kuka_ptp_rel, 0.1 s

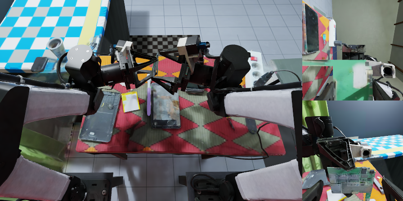R joints 8 97 34 61 -64 -1, 337 -27 180, 29 96 -1, 96 -29 -2, 90. L joints -13 100 37 63 64 -91, 334 -5 178, 23 -97 0, 2 0 100, 57. Camera 52 -1 552, 42 0 -91, -1 -100 0

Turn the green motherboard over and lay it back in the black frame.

R: PTP_REL {A1 -1.80, A2 -1.51, A3 -1.03, A4 -0.73, A5 -0.94, A6 0.02}
R: GRIP(91.2)
L: GRIP(40.4)
